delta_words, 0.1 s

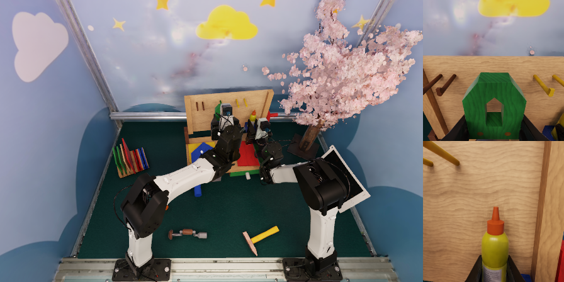R 185 647 640, -23 -26 94, 97 1 24, 26. L 46 555 576, -13 0 99, 99 0 13, 52. Camera 897, 1 77 63, 100 -1 0

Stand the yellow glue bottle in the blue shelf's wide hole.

R close 26 L right 3 down 2 away 9 tipaway 0 close 42
